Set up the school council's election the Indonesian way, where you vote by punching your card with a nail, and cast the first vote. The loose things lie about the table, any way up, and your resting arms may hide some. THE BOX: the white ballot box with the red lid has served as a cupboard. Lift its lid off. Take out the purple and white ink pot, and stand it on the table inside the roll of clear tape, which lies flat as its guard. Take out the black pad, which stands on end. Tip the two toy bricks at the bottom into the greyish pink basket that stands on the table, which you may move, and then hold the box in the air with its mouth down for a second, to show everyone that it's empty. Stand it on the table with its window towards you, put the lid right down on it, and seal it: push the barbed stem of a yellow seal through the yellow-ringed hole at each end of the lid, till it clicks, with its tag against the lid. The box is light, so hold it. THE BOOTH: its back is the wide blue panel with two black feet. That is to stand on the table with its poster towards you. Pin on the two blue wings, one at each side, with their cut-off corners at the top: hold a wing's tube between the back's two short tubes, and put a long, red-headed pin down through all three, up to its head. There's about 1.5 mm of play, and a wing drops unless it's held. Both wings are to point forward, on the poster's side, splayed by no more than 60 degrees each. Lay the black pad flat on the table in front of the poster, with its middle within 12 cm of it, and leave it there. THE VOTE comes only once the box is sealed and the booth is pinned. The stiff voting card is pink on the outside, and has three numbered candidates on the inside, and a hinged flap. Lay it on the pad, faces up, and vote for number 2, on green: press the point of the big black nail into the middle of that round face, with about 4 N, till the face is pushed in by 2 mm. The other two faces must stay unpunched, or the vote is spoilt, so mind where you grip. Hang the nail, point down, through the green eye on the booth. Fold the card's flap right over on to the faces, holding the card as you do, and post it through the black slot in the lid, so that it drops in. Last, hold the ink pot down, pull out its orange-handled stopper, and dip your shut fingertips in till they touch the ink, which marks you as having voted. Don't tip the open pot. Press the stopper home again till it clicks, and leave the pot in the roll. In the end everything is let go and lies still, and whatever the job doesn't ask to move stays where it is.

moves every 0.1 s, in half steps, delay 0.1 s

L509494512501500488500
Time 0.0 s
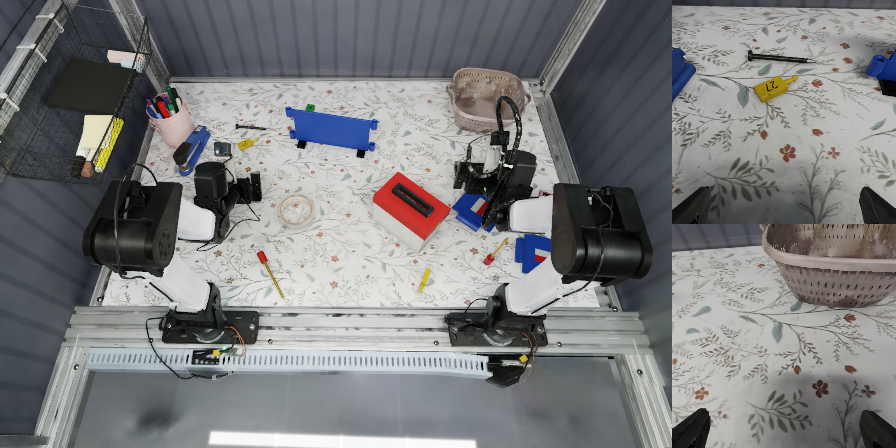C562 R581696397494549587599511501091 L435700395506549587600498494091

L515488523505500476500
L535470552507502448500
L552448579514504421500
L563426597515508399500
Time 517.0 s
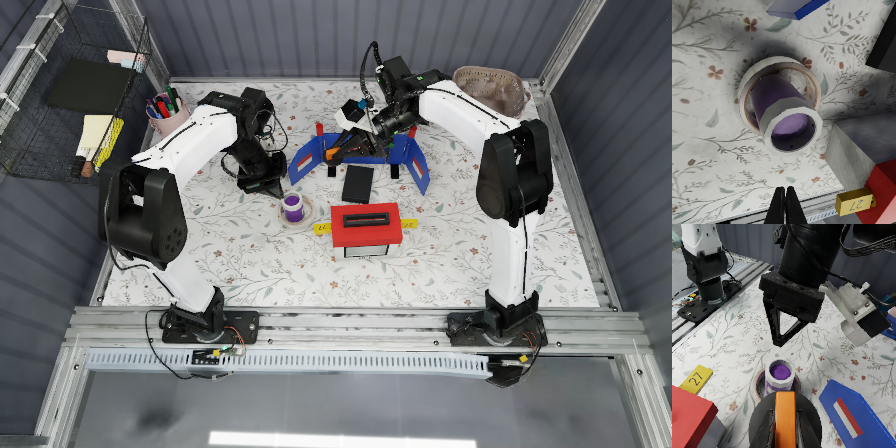C562 R494663378413539471466491593010 L465683368526596492596475512000

R502496502 L530484537516380539500
R502496502 L520492533517406525500
R502496502 L508500530515436513500
R502496502 L495510524508460504500
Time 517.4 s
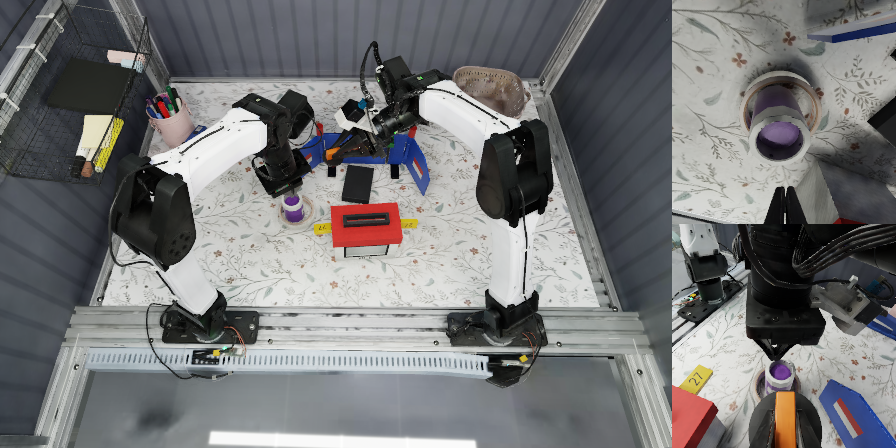C562 R494663378413539471466491593010 L472683370506600504585493551000

R502496502 L495516518506476500500
R502496502 L497518510504486498500
R502496500 L498516506502490496500
R502496500 L500506506502492496500
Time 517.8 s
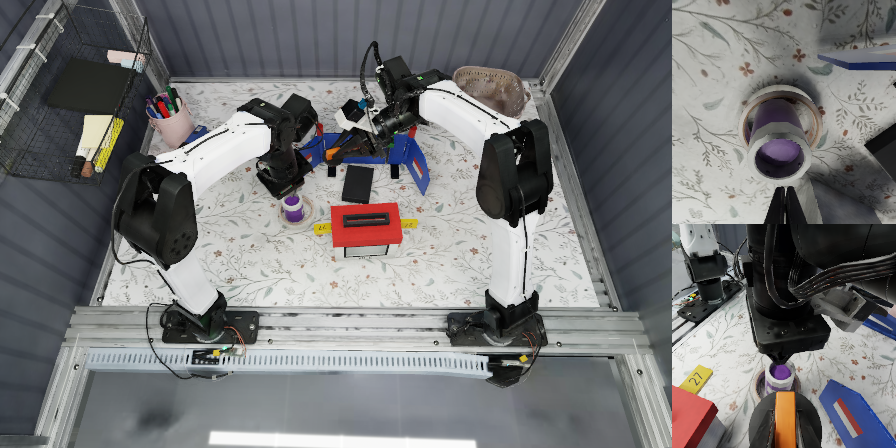C562 R494663378413539472466491594010 L471685371503600507580493560000

R502496500 L502500508502494496500
R502496500 L502498506502494496500
R502496500 L500498504500494496500
R502496500 L500498504500494496500
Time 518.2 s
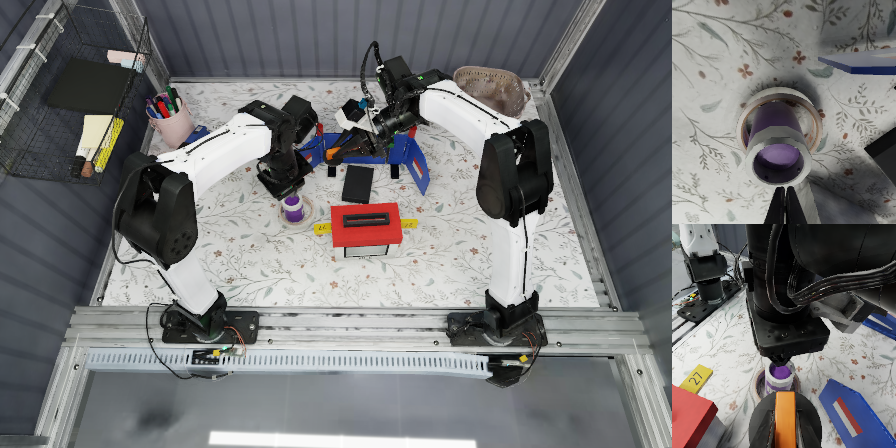C562 R495663378413539472466491594010 L471686372503600507579493561000

R500496500 L500498504500496496500
R500496500 L500498504
R500496500 L500496504
R500496500 L500496504500496496500
L500496504
L500496504
L500496504500496496500
R500496500 L500496504500496496500
L500496504
L502496502
L504496500
L506496500
L506496500
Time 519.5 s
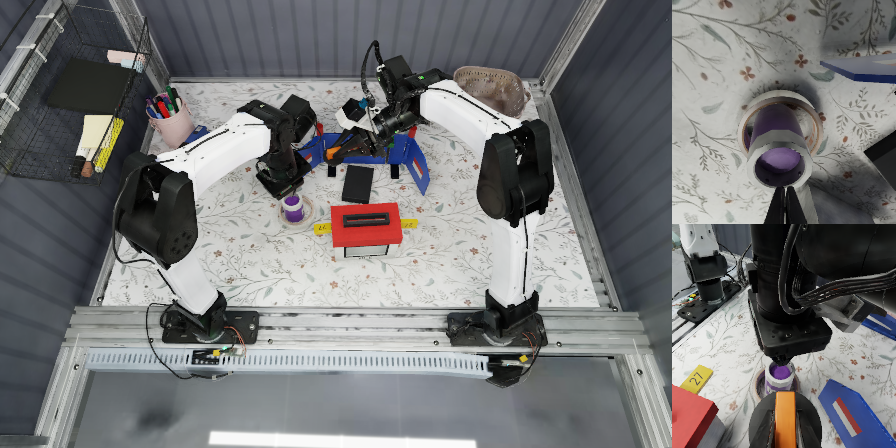C562 R495663378412539472466491594010 L470686372503600507578493562000

L506496500
L506496500
L506496500
L504496500
L504496502
L502496502
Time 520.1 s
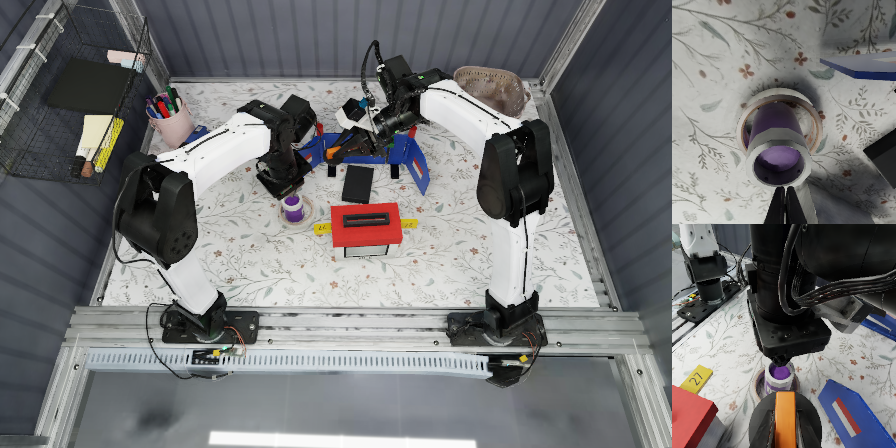C562 R495662378412539472466491594010 L471686372504600507578493562000

L502496502
L502500502
L500502504
L500506504500500500500
L498512504496500502500
L496520502494500504500
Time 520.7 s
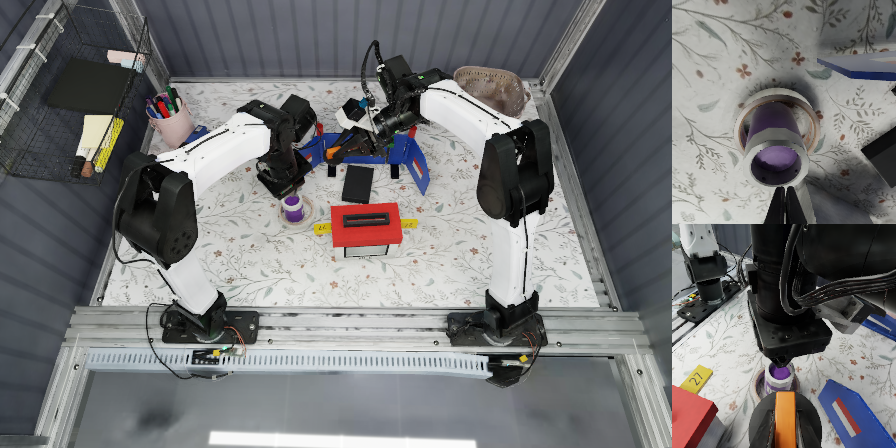C562 R495662378412539472466491594010 L471686372504600507578492562000

L496524500492500504500
L498524500492500504500
L498522500492500504500
L498524498492500504500
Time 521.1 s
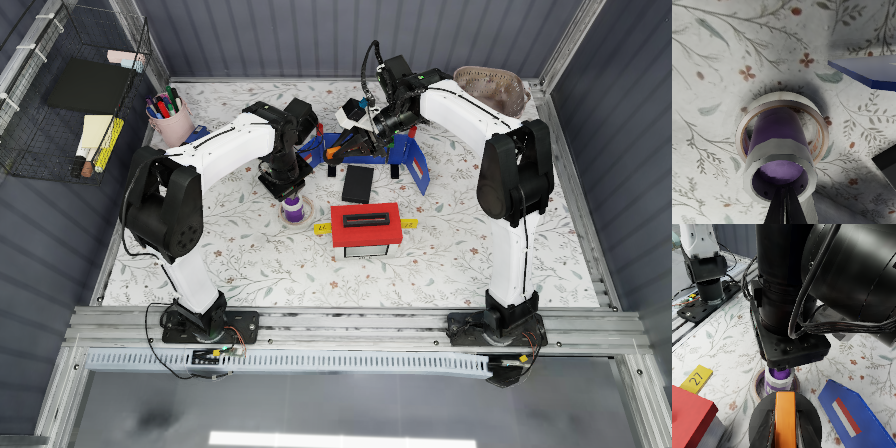C562 R495662378412539472466491594010 L471690372502600503578497563000

L498520500494500504500
L498514500
L498514500496500504500
L498518498494500504500
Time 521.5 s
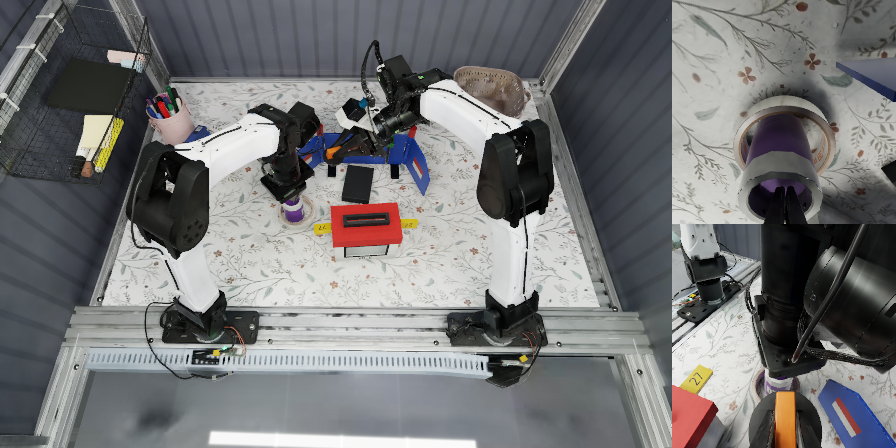C562 R495662378412539472466491594010 L471693372501600501578499563000

L498518498494500504500
L498514498494500504500
L498508500
L498506498
